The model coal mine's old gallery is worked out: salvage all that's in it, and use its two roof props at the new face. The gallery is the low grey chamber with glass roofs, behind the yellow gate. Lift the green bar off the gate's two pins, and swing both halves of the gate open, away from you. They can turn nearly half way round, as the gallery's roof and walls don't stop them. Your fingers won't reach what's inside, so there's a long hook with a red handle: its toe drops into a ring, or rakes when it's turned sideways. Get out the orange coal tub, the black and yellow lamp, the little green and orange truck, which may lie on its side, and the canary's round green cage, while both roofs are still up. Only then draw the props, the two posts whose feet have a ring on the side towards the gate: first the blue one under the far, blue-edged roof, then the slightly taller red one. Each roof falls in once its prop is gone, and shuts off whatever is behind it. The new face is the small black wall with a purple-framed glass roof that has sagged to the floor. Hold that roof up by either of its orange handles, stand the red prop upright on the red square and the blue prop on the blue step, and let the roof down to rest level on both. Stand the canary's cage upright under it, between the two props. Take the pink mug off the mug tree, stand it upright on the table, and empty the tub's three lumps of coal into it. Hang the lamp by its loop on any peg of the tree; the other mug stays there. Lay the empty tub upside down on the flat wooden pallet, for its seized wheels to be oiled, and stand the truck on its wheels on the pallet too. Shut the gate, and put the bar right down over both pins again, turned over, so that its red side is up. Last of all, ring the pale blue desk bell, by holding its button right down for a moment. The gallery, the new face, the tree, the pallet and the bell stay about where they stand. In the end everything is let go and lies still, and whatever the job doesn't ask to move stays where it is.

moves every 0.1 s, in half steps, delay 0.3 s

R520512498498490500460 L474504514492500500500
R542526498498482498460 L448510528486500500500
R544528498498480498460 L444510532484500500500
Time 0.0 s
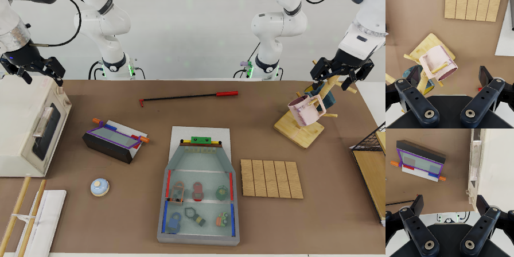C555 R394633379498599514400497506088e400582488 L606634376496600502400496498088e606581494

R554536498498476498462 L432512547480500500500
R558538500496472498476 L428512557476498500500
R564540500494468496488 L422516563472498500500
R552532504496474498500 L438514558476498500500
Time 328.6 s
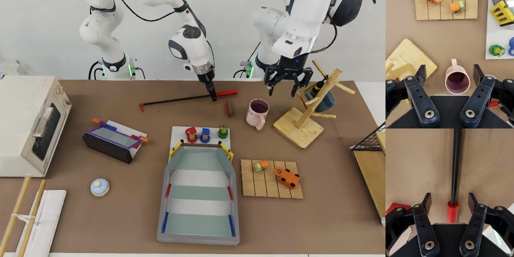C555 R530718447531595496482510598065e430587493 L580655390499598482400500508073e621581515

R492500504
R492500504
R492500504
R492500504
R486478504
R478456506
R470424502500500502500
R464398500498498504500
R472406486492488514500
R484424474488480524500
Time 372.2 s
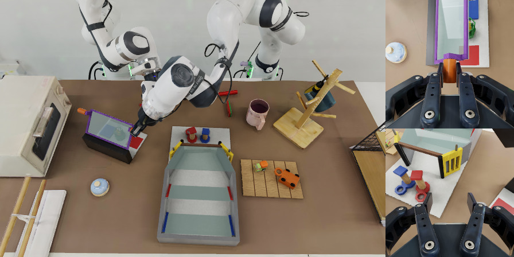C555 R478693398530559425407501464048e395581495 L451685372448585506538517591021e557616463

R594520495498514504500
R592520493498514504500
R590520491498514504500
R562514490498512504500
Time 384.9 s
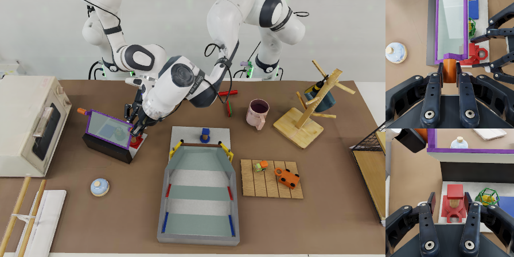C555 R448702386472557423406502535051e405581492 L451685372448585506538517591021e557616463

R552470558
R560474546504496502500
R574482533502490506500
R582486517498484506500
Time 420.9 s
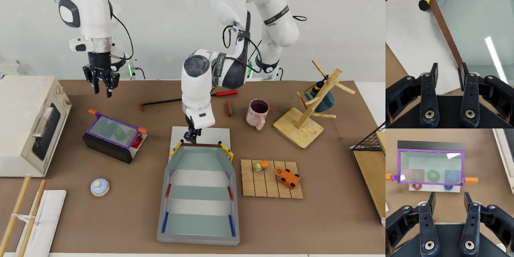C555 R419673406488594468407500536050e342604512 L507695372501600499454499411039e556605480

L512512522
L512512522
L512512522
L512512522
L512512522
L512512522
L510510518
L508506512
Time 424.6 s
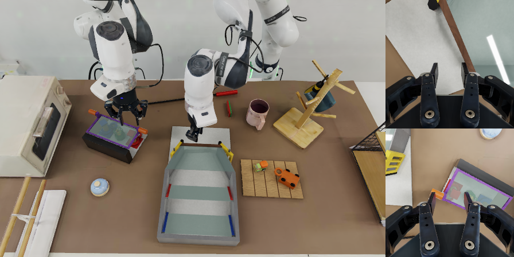C555 R449677373497599490400497493050e408582489 L509697375500600500454500411039e557602482

R522488498504496494500
R520490498504496494500
R522490498504496494500
R520490500504496494500
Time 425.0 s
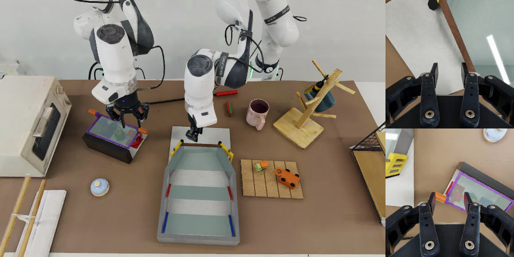C555 R450677372498599490400497492050e408583488 L509697375500600500454500411039e557602482

R520490500504496494500
R520490500504496494500
R520490500504496494500
R520490500504496494500
R516492500504496496500
R512496500
R506500500
R504504498
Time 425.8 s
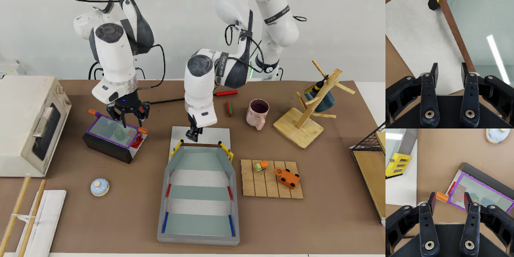C555 R452675372500600490400500491050e409583487 L509697375500600500454500411039e557602482

R502504498
R502504498
R502504500
R502504500
R502504500
R502504500
R502504500
R502504498
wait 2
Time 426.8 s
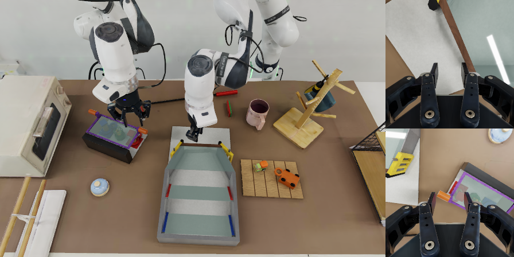C555 R453675372501600491400500490050e409583487 L509697375500600500454500411039e557602482

hold
hold
hold
L498492494
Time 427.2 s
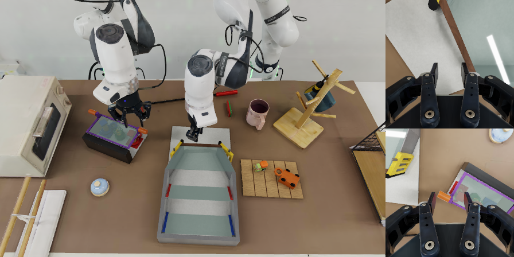C555 R453676372501600492400500490050e409583487 L509697375500600500454500411039e557602482

L496484490
L496448488
L496414488
L512412484502514498500
L528422482502528498500
L546458476502540498500
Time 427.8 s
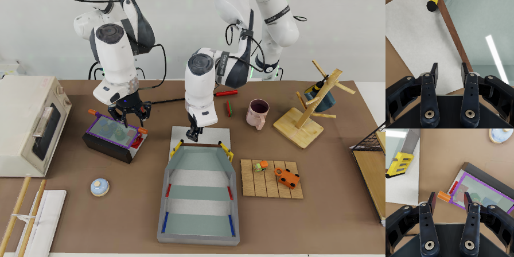C555 R453675372501600492400500490050e409583486 L509693374500600499454499411039e559602481

L554488476504550498500
L556510478504554498500
L556520480504556498500
L556524484504556498500
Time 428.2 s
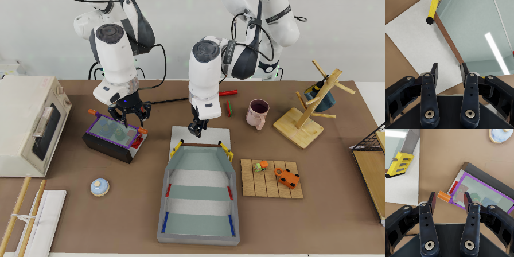C555 R453675372501600492400500490050e409583486 L514683370500600498441498419039e562599480

L556522482502556500500
L554520482502556500500
L554520482502556500500
L556518482502556502500
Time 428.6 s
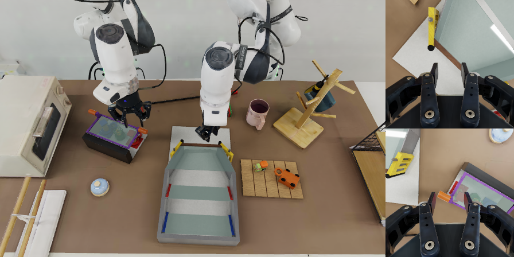C555 R453675372501600492400500490050e409583486 L523685366501600499422500437039e565599477

L556520480502556502500
L556520480502554502500
L552520482502550500500
L540516488500540500500
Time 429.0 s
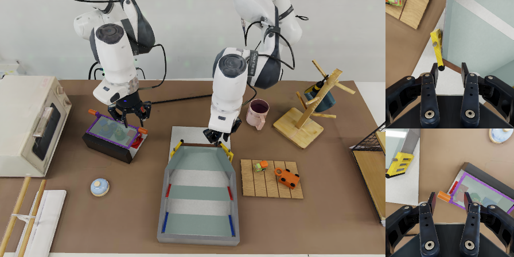C555 R453675372501600492400500490050e409583486 L531688362501600499408501460039e568598475

L522512494500528500500
L508508502500516502500
L502514504502510502500
L502520504502508500500
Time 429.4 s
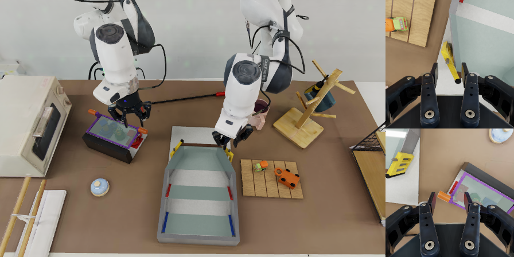C555 R453675372501600492400500490050e409583486 L538689359501600499402501479039e570598473

L504528502502506500500
L506530500
L506532498
L506532498
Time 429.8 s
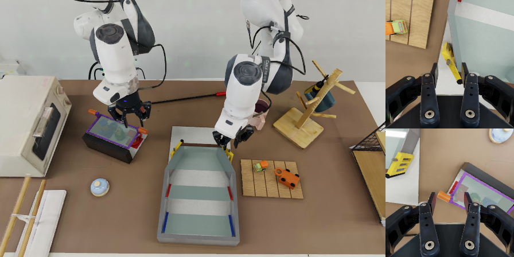C555 R453675372501600492400500490050e409583486 L538690360501600500402500481039e570598473

L506532496
L506534494
L504530494
L504526492
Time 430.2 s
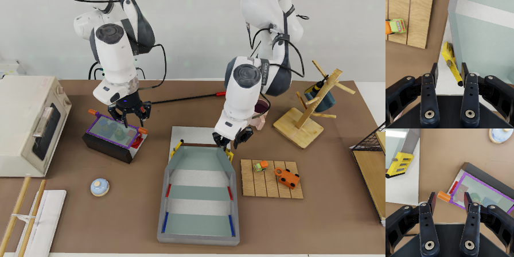C555 R453675372501600492400500490050e409583486 L538693361501600500402500481039e570598473

L504522492
L504518492
L504518492
L504518492
